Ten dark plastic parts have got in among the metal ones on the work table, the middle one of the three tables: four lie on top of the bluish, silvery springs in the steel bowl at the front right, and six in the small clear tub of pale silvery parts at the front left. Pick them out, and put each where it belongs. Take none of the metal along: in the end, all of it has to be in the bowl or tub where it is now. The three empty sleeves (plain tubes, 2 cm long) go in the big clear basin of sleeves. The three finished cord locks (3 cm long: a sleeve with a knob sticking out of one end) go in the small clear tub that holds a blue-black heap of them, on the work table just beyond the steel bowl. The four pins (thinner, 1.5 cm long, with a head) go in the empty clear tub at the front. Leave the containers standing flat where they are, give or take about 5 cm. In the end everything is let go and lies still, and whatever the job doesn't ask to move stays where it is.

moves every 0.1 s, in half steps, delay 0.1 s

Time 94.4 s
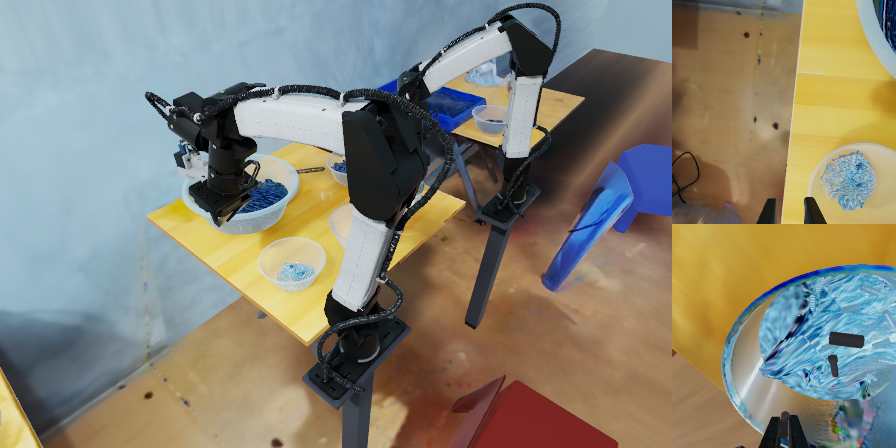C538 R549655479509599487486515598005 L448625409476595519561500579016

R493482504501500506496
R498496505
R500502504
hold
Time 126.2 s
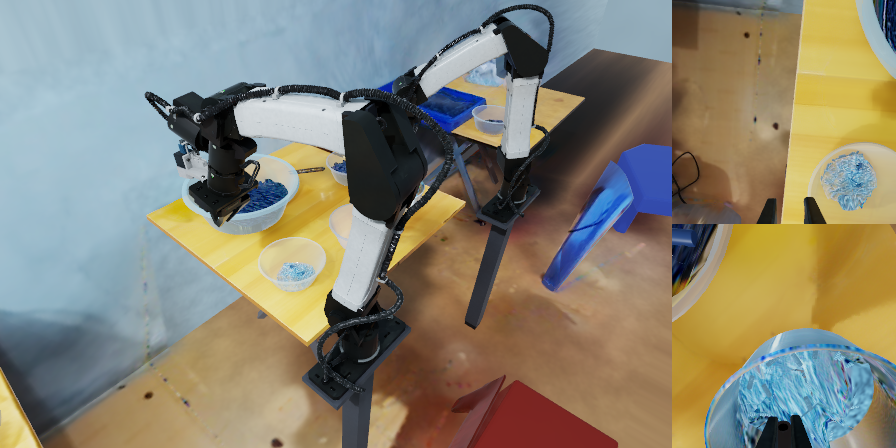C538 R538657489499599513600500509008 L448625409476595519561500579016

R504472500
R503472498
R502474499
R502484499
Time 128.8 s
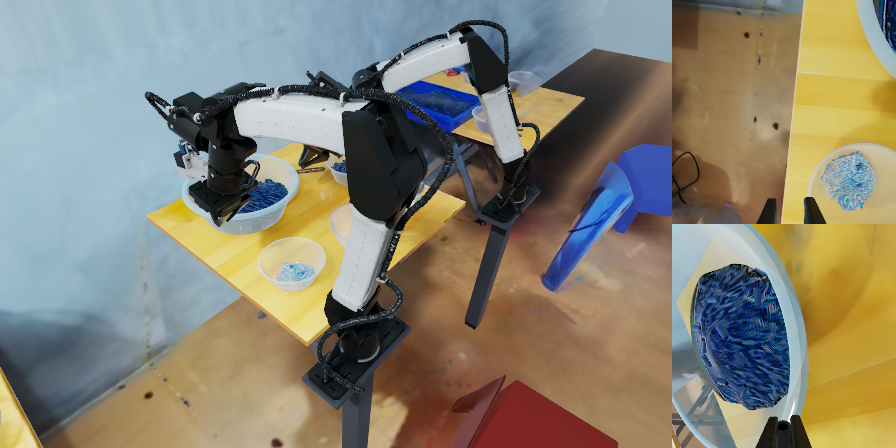C538 R475639482440579512579557521008 L448625409476595519561500579016

R315524493511496535493
R362546495509498525493
R405562498509498516493
R448562501509498509493
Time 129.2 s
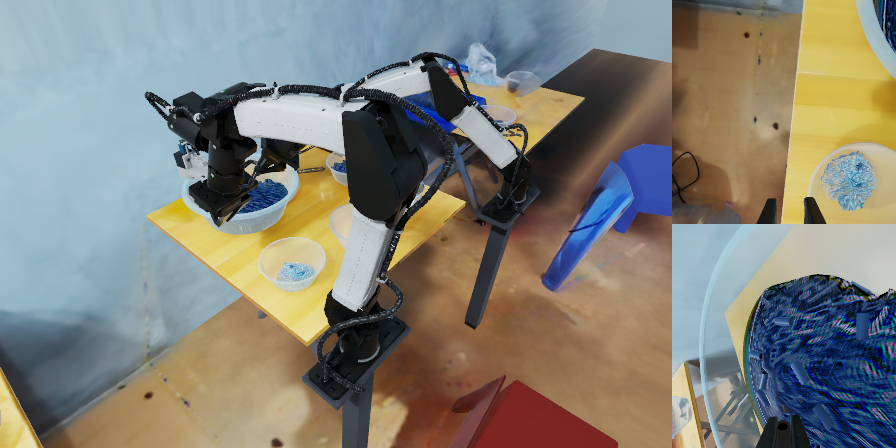C538 R451644481429569512570568523008 L448625409476595519561500579016

R460548502509498511493
R467526502508498514493
R470510503508498514493
R472512504507500512514
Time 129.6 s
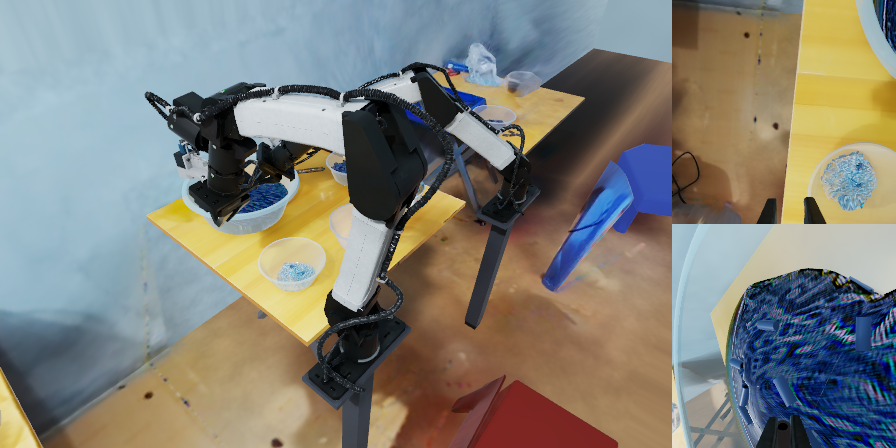C538 R448650480429570512570567524008 L448625409476595519561500579016

R477516504508500510508
R477516504508500510505
R477516504508500510500
R479514503508498510500
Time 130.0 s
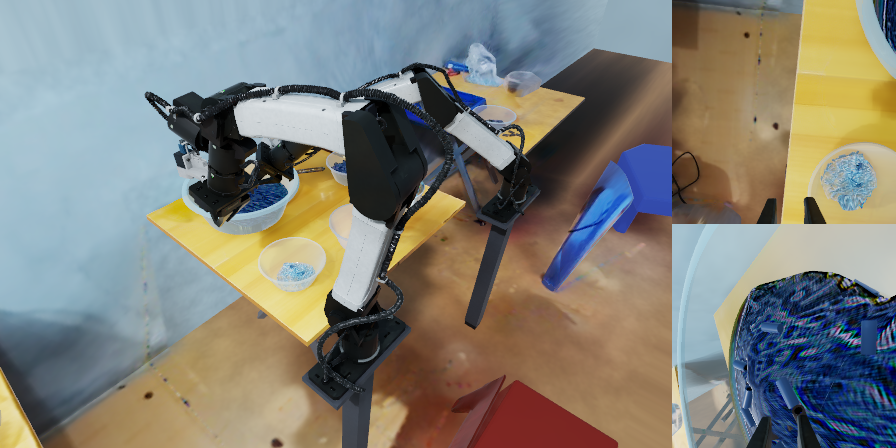C538 R447650481429569513570568524015 L448625409476595519561500579016

R482506501505498509500
R487494501502500508500
R493490499
R497494499
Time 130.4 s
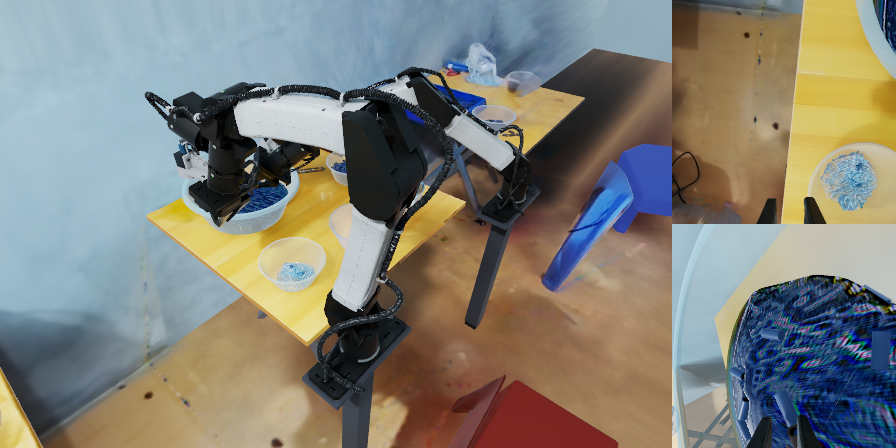C538 R445652481427566514567569526015 L448625409476595519561500579016

hold
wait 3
R503482501
R504462500
R519418501499500494500
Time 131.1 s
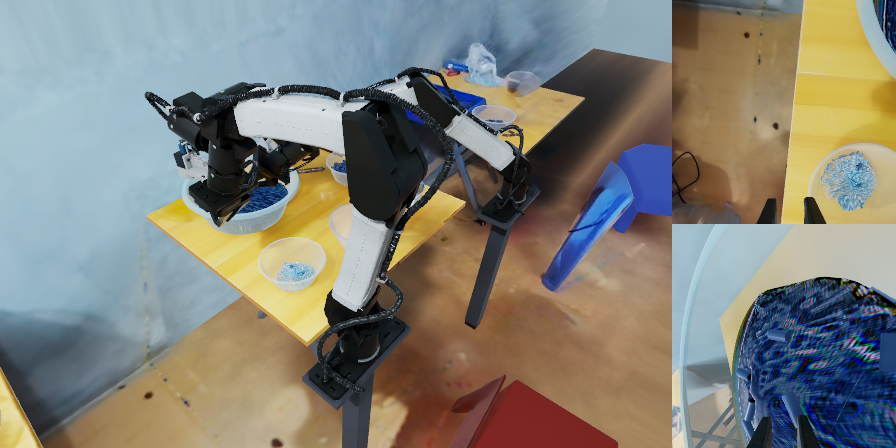C538 R445651481426566514567570526015 L448625409476595519561500579016

R532376500497500490500
R573350500495498482500
R612336499494498476500
R658354499490498469500
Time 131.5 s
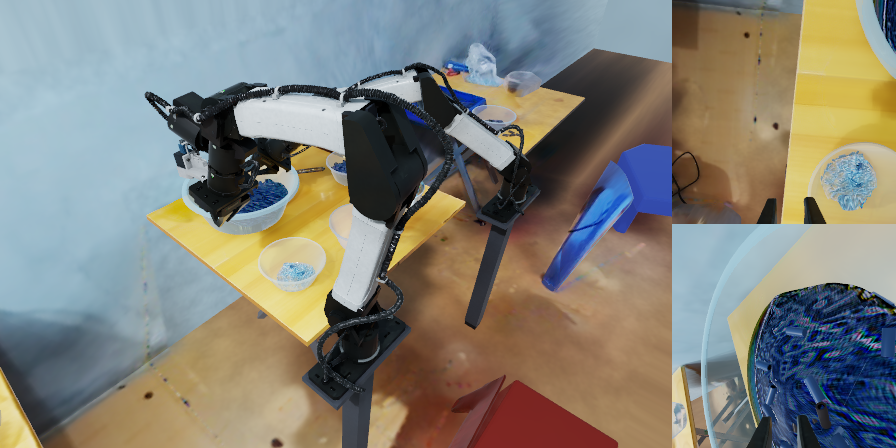C538 R446643481429568514569567526015 L448625409476595519561500579016

R682380497488498466500
R702436497487500459500
R707482497486500458500
R707516497486500462500
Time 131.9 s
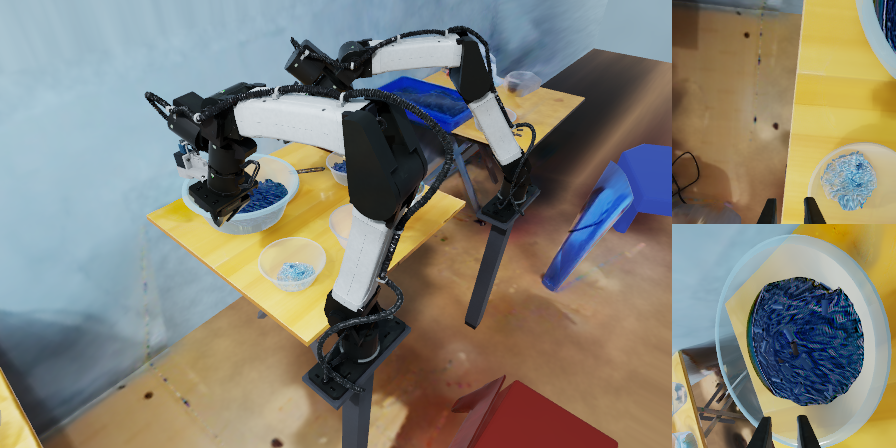C538 R472621481438578513578557526015 L448625409476595519561500579016

R702524497486500471500
R675516498489502484500
R647504496490502494500
R601496496489502501500
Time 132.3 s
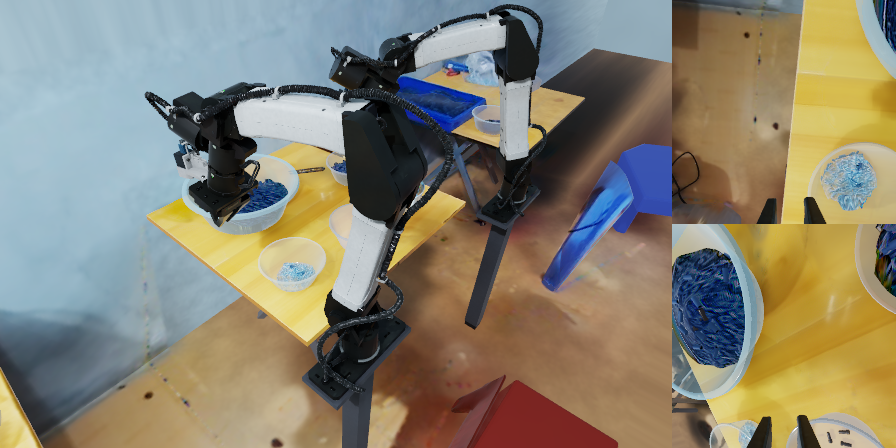C538 R502627482453587511586544525015 L448625409476595519561500579016

R572498494491502505500
R539494492491502505500
R523492492491502505500
R514486492491502505500
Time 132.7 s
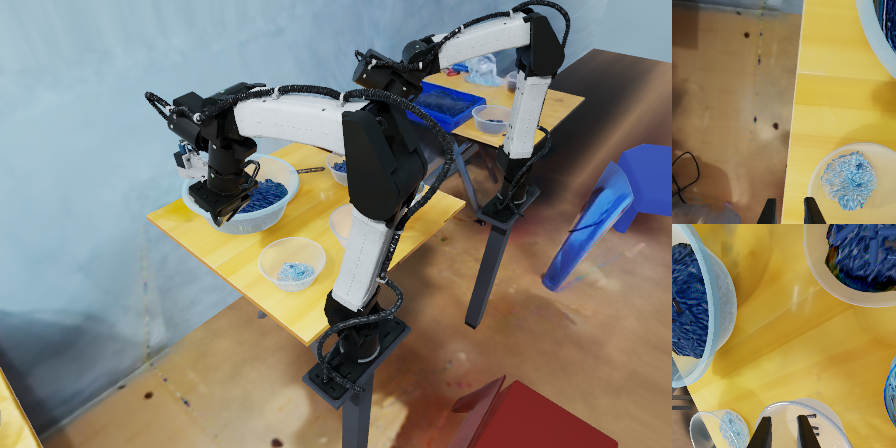C538 R512629482453588511587544525015 L448625409476595519561500579016

R514486492490502503500
R517488493492500502500
R517488493492500502500
R515490494494500501500
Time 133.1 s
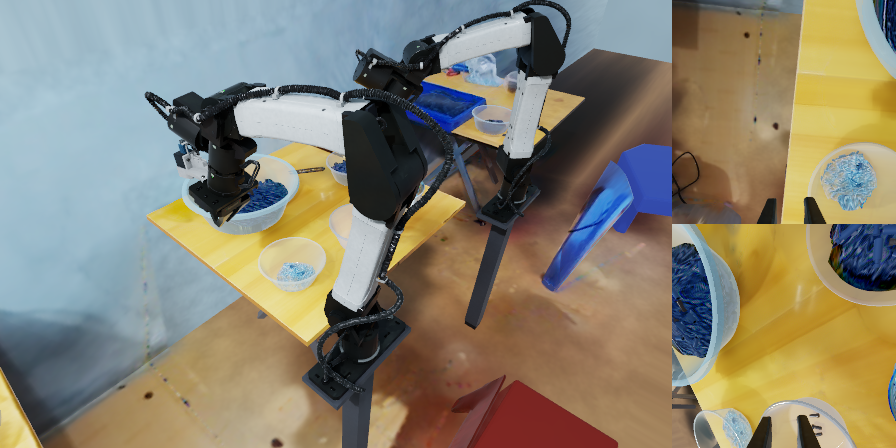C538 R512629482452587510586545524015 L448625409476595519561500579016

R511494496
R508502498
R507506501
R505506502
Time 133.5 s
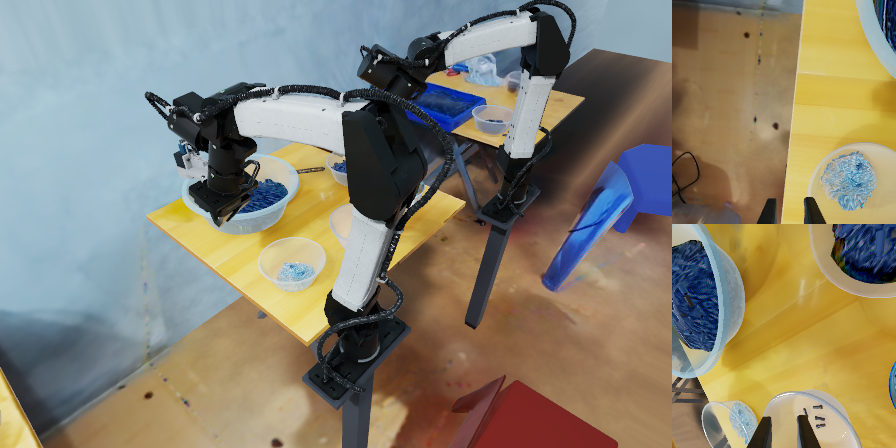C538 R513626481450586508585547523015 L448625409476595519561500579016

R505504502
R505504502
R504504503
R504502503
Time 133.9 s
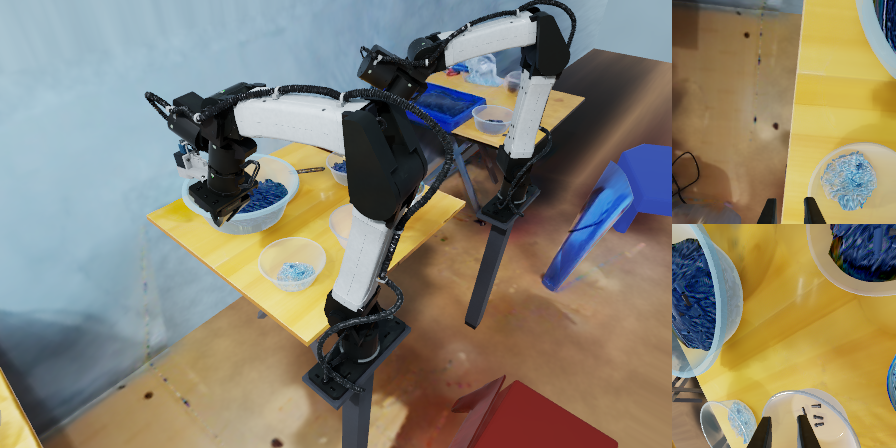C538 R513627480451587508585547523015 L448625409476595519561500579016

hold
hold
hold
hold
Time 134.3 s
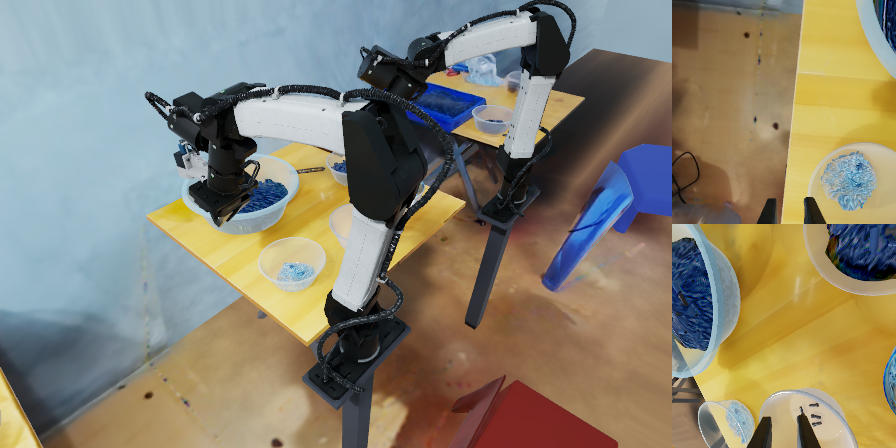C538 R514627480451587508586546523015 L448625409476595519561500579016

hold
hold
hold
hold
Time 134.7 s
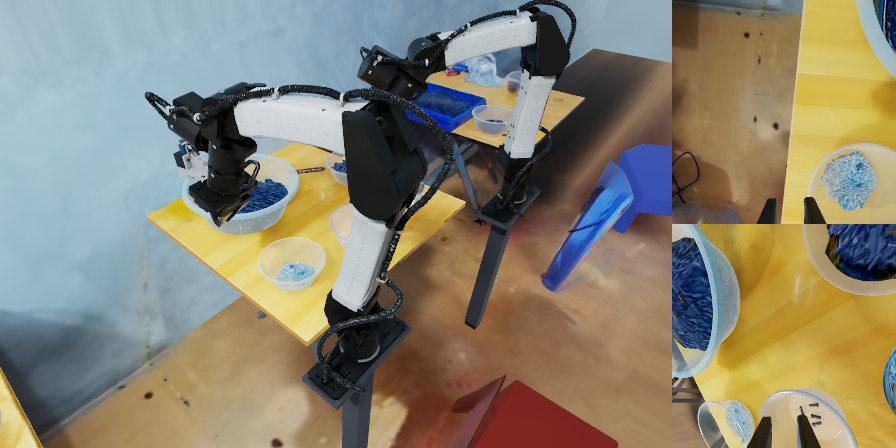C538 R514627480451587508586546523015 L448625409476595519561500579016

hold
hold
hold
hold
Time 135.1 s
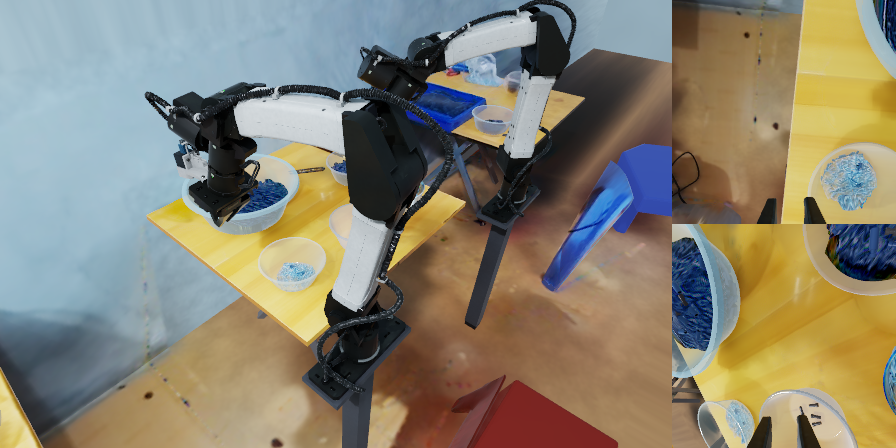C538 R514627480451587508586546523015 L448625409476595519561500579016

hold
hold
hold
hold
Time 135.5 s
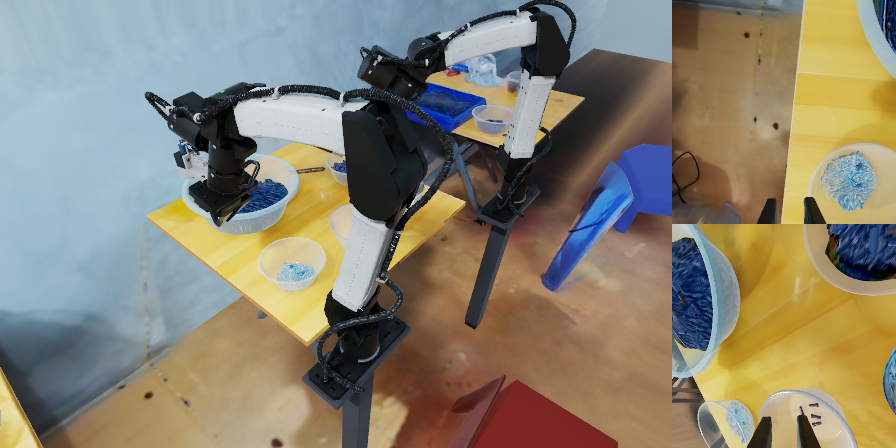C538 R514627480451587508586546523015 L448625409476595519561500579016

done
